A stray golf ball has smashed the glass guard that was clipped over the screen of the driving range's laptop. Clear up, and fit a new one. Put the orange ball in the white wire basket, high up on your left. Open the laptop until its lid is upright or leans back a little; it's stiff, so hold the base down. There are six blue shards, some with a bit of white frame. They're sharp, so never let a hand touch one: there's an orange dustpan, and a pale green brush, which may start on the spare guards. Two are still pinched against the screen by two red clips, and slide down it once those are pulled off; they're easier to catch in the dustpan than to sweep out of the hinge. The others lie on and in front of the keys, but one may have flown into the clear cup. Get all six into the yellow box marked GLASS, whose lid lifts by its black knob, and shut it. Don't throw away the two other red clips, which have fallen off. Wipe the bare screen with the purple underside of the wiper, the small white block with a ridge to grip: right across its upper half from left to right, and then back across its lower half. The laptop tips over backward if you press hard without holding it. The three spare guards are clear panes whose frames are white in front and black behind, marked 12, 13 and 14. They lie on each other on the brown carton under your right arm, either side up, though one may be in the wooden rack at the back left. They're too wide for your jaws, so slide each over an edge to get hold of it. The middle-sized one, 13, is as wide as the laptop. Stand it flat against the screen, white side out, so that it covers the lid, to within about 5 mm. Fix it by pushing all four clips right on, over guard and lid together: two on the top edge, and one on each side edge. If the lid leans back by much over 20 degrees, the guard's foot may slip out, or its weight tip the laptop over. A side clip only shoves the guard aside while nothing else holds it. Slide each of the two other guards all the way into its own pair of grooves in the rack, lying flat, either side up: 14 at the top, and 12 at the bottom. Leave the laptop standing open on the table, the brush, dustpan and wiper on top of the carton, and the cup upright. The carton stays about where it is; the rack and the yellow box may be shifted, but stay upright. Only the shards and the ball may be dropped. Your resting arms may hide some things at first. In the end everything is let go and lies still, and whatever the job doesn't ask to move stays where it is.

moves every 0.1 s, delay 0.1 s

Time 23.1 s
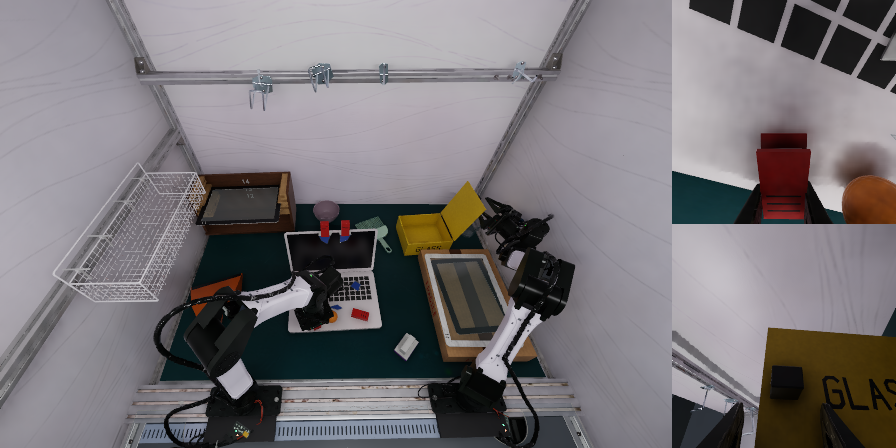C548 R628665422454491588477597498050 L482717335501600501592499539027

L496476468499494501490
L511483447500502499490
L525493431501510497490
L522511435499512499490
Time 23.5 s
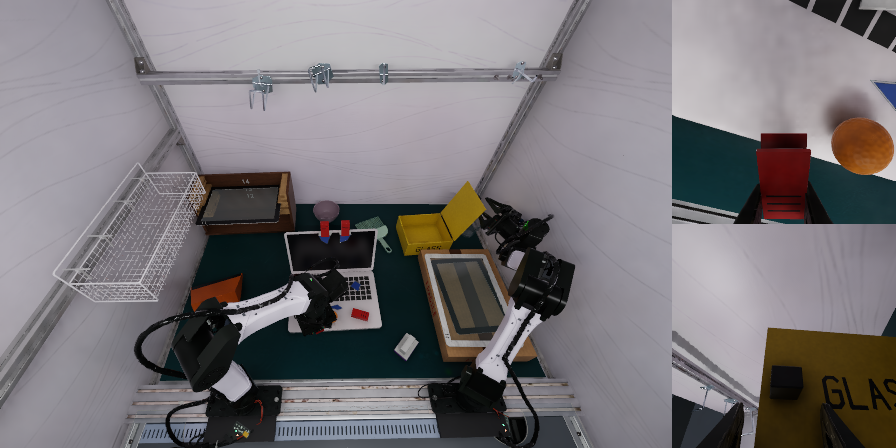C548 R628665422454491588477597498050 L488710323504600504594495534027

L514522449498509500490
L502527474498501501490
L497527488498498502490
L494523495498497502490
